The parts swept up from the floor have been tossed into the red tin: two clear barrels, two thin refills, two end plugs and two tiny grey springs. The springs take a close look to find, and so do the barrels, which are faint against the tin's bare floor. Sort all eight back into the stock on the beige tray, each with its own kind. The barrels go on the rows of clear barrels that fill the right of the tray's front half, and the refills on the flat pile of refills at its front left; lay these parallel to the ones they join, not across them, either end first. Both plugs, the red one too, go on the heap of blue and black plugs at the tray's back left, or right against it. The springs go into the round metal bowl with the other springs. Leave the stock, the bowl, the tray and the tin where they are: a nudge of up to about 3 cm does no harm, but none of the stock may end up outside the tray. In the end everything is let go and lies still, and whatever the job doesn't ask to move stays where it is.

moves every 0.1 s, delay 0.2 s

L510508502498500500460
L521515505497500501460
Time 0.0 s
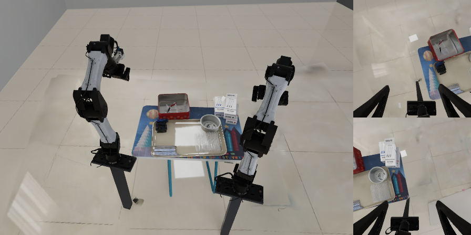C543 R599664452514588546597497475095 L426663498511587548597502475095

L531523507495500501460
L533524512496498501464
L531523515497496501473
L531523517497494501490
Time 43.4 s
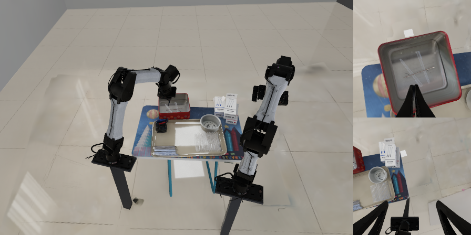C543 R599664452514588546597497475095 L488716522513591540599493485006

L501504500
L501504500
L501504500
L501503501
L501503501
L501502501
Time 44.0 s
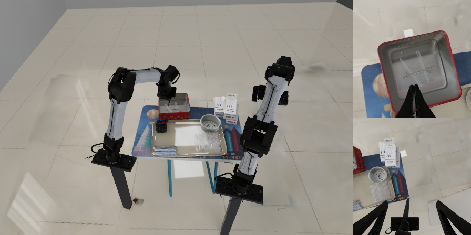C543 R599664452514588546597497475095 L488716522513591539599492485006

L501503501
L500503501
L500503501
L500503500
L500503500
L498499490497506502495
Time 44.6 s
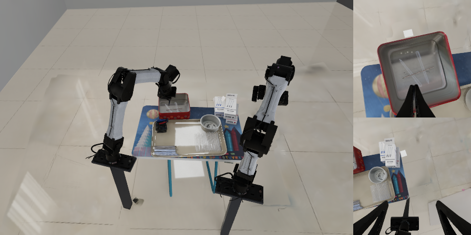C543 R599664452514588546597497475095 L488716522513591540599492485006

L497494481496513504495
L495492470494520506495
L492489463493525507495
L492485458494527507495
L493481457495529506495
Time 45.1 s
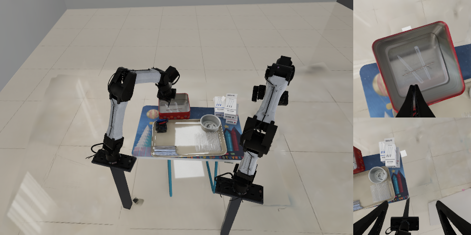C543 R599664452514588546597497475095 L488718518514593534597495476006

L493483457495529506495
L492486457494530507495
L491491457494529508495
L491494456494530508495
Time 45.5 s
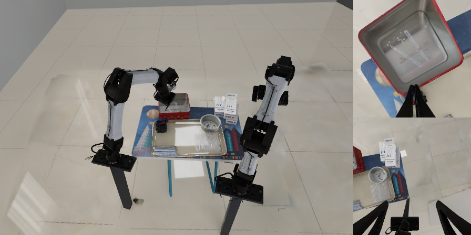C543 R599664452514588546597497475095 L486716507515596524588498452006

L491499457494529508495
L491502459494529508495
L492508465495529508495
L492512469495529508495
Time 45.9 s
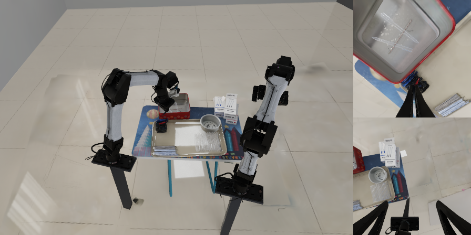C543 R599664452514588546597497475095 L484718496512598514572501430006

L494506479497521506495
L495508485497517505495
L496510489497514505495
L495515489496513506495
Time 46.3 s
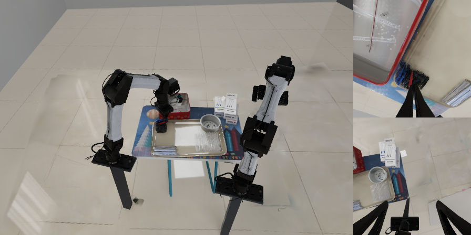C543 R599664452514588546597497475095 L483723489507600507554502416006

L496516490496511506495
L497512492497509504495
L498509494498506503495
L498507496498504503495
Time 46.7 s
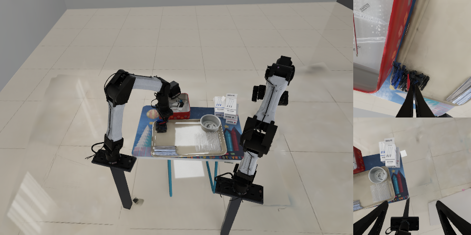C543 R599664452514588546597497475095 L482727486503600503545502410006

L498508496497503503495
L498509496497502504495
L498508496497502504495
L498505497498502503495
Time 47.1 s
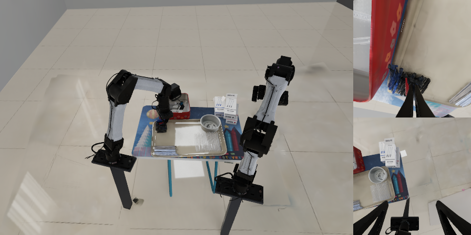C543 R599664452514588546597497475095 L482730486501600501542501409006

L499501498
L499499498
L499499498
L499499498
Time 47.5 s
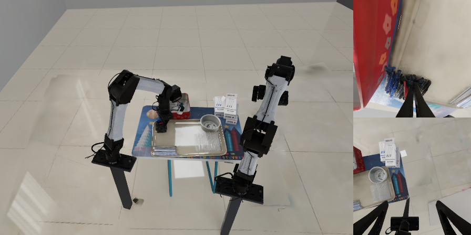C543 R599664452514588546597497475095 L481732486499600500542500409006

L499499498
L499499498
hold
hold
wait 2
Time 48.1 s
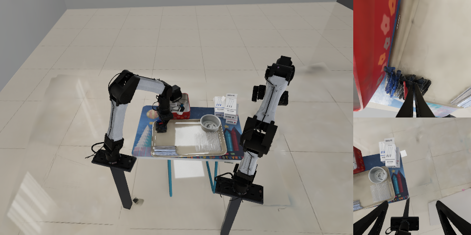C543 R599664452514588546597497475095 L482732485499600500541500409006

hold
L500499500499500500514
L500498500499500500509
L500489500502499497507
L500479500504499495500
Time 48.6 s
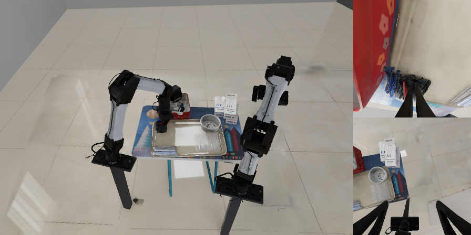C543 R599664452514588546597497475095 L482732485498600499540500408012

L502461505505502493500
L503445510506504491500
L508445523506506491500
L511454532505507491500
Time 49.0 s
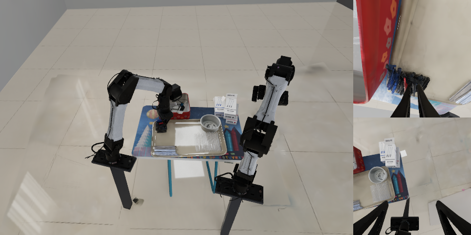C543 R599664452514588546597497475095 L482728486500600501539501408015

L509467535503507494500
L508484535501508496505
L509497535499508497505
L510502535499508497500
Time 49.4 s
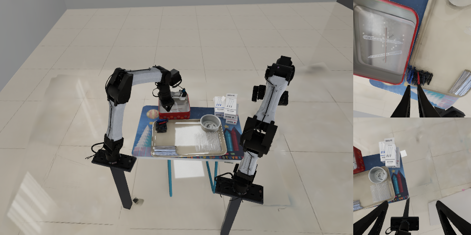C543 R599664452514588546597497475095 L486713497509599508534505406016

L511505538500508496500
L513508539501509495500
L513511538501509495500
L511518531500508495500
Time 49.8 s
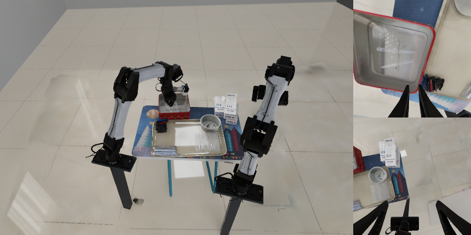C543 R599664452514588546597497475095 L490715509511599507527504404019

L509522523500508495500
L507522517501507494500
L508517516502505493500
L508513515502504494500
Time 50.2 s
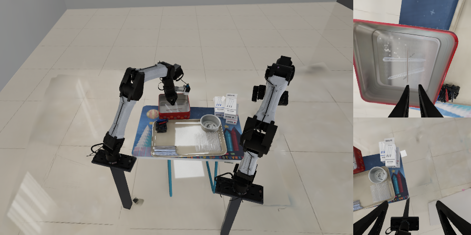C543 R599664452514588546597497475095 L492721517513599505520503402019

L506515510501502495500
L504516507500502497500
L504514506500501497500
L502513505
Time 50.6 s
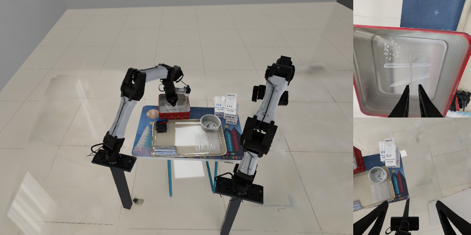C543 R599664452514588546597497475095 L493725520516599506516503401019

L502514504499500498500
L501514504
L501514503
L501511503
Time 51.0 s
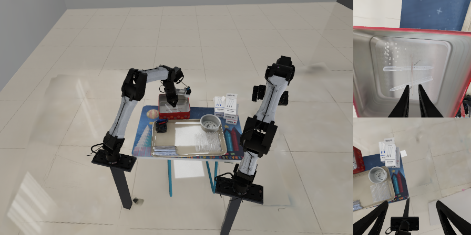C543 R599664452514588546597497475095 L494728521516599506515504401019

L500508503
L500506502
L500506502
L500506502
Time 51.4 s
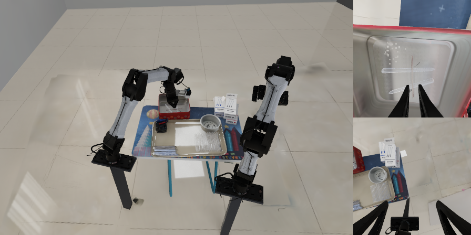C543 R599664452514588546597497475095 L494729522516599506515503401019

L499506502
L499506502
L500504501
L501502500
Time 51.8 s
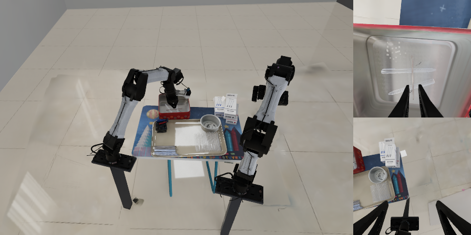C543 R599664452514588546597497475095 L494730522517598505515503401019

L502500500
hold
hold
hold
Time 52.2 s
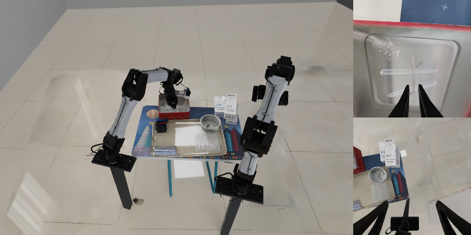C543 R599664452514588546597497475095 L494731522518598505515502401019

L501504500499501501500
L501508501
L502511501498501501500
L502511502498501501500
L503506503
L503502504500500500500
L503499504
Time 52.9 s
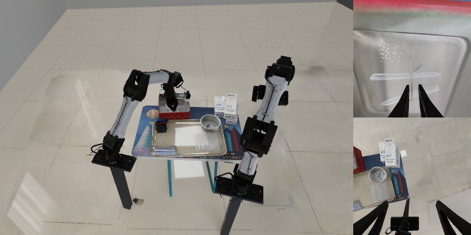C543 R599664452514588546597497475095 L494736521516599501515499401019

L503499504
L502499503
L502499503
L502499503500500500500
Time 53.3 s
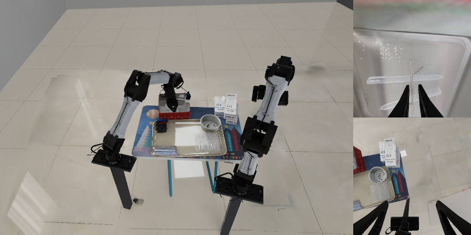C543 R599664452514588546597497475095 L494738522515599501514499401019

L502499503
L502499503500500500481
L501499501500500500481
L500499500500500500494
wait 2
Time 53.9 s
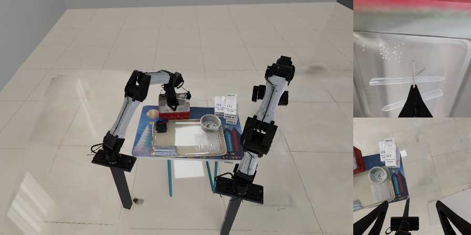C543 R599664452514588546597497475095 L494738522516599501514499401002

hold
L500494500
L500489500501500499499
L500478500503500498499
L499469499505500497499
L499457499507500495499
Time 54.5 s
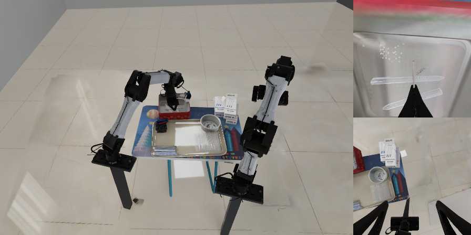C543 R599664452514588546597497475095 L495737522516599501514499401002

L500445500509500493499
L500444500510500493499
L500449499509500494499
L498466498506500496499
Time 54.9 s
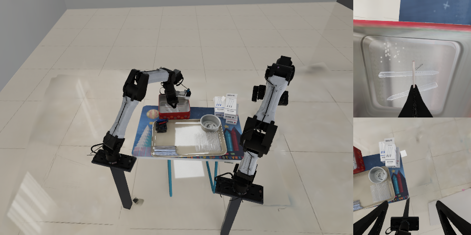C543 R599664452514588546597497475095 L495730523519598505514502401002

L497480497503500498499
L497487496
L497488496
L497487496
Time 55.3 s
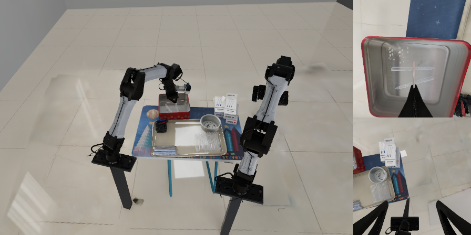C543 R599664452514588546597497475095 L495723523522597510515507401002

L497487497
L498487498
L500487500503500498499
L500491500
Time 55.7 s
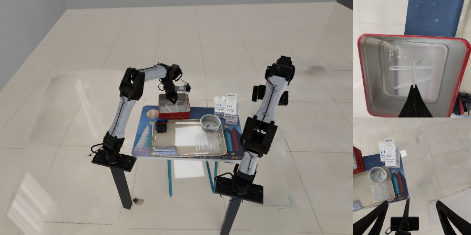C543 R599664452514588546597497475095 L495723522522597509515506401002

L500497501
L501502501
L501504501
L501504501
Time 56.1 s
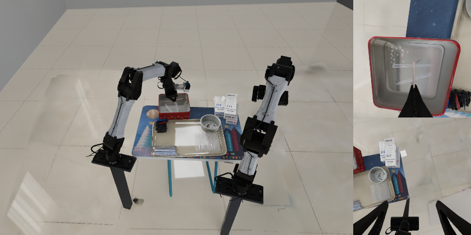C543 R599664452514588546597497475095 L494719522523597511515508401002

L501503502
L501502502
L501502502
L500502501
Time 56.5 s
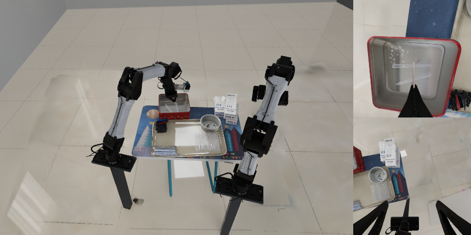C543 R599664452514588546597497475095 L494719522523597511515508401002

L500502501
L500502500
L499498490
L498492480
L496490466499501500499
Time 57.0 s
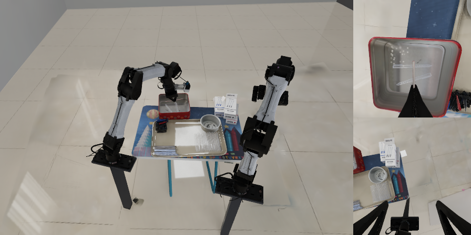C543 R599664452514588546597497475095 L494719522524596512515508401002

L497482459
L500479460502501498499
L501482461502500498499
L500488462
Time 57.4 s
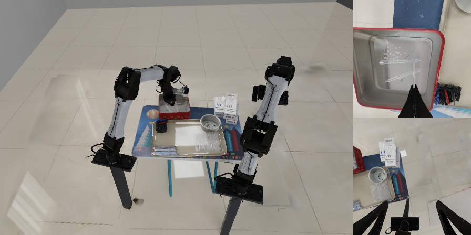C543 R599664452514588546597497475095 L492720512522597508513505401002

L497494459500499499499
L497494458
L497492459
L497492459501498498499
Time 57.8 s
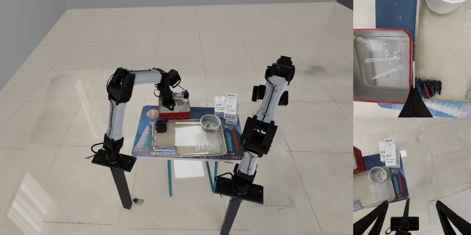C543 R599664452514588546597497475095 L491718498522597506510504401002

L497492459
L497494459501498499499
L496495459
L495496459501498500499
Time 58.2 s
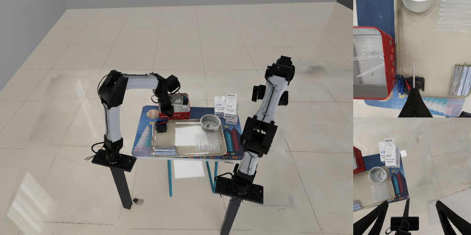C543 R599664452514588546597497475095 L490717483524597505509503400002

L495497460
L495497460500497499499
L495501460500497499499
L494504460500497500499
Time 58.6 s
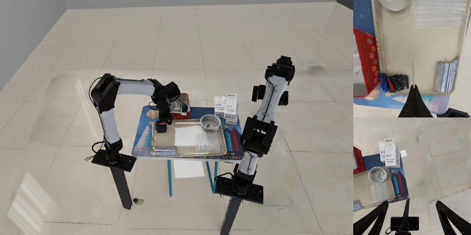C543 R599664452514588546597497475095 L489716468524597504506503400002

L495506461501497500499
L495512463501497500499
L496518467501496499499
L497520471501495499499
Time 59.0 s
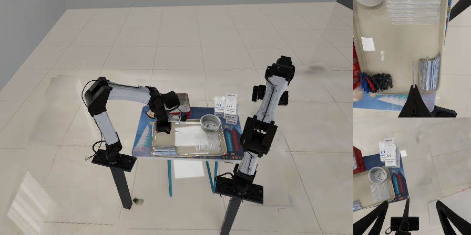C543 R599664452514588546597497475095 L487718453524597502504501400002

L500514483501495498499
L503513492502495498499
L504513497502496499499
L502516497502497500499
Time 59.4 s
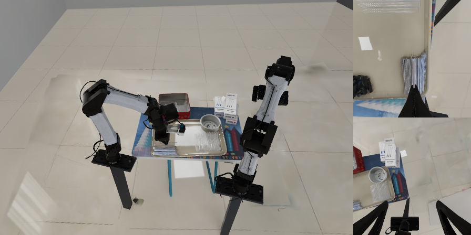C543 R599664452514588546597497475095 L485725442522598500503499400002

L501517496
L500517497501498502499
L500512500501498502499
L501510501501498503499
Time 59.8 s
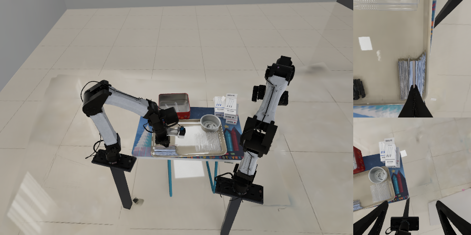C543 R599664452514588546597497475095 L486729441523597500505499400002

L500511501501499504499
L499513501501499506499
L499512501501499506499
L500510501501499505499
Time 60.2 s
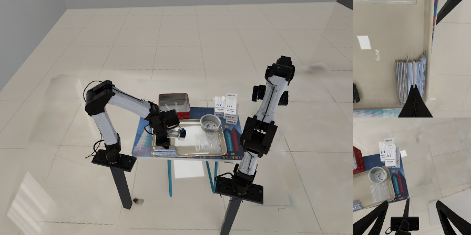C543 R599664452514588546597497475095 L486732440521598499505498400002

L502505502502499503499
L503502503
L504500503
L504499503
